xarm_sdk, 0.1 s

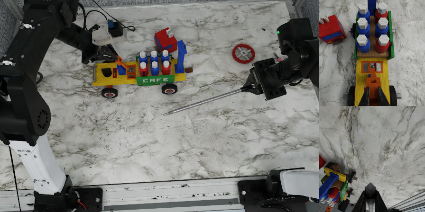R 277 -237 162, 18 33 -93, -93 -26 -27, 14. L 402 152 168, 1 -64 -77, -100 -2 1, 11. Camera -24 27 790, 38 -1 -93, -5 -100 -1
right.set_servo_cartesian([277.3, -236.6, 162.3, -163.8, 15.2, -70.1])
right.set_gripper_position(126)
left.set_servo_cartesian([401.6, 152.5, 168.4, 179.2, -39.5, -88.1])
left.set_gripper_position(107)

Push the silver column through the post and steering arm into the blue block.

right.set_servo_cartesian([308.5, -251.6, 203.7, -157.8, 10.3, -68.9])
right.set_gripper_position(0)
left.set_servo_cartesian([400.7, 151.6, 168.3, 178.9, -39.9, -88.0])
left.set_gripper_position(0)
